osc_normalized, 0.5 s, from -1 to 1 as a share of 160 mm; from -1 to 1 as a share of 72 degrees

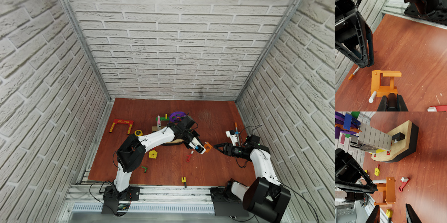R 222 -245 164, 42 78 -46, 20 -58 -79, 34. L 229 -153 163, -22 -79 -57, -56 58 -59, 13. Camera -107 56 915, 62 -1 -79, 1 -100 2

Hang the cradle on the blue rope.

[0.002, -0.002, 0.000, 0.000, 0.000, 0.000, 0.28, 0.001, -0.001, 0.001, -0.004, 0.000, 0.000, 1.00]
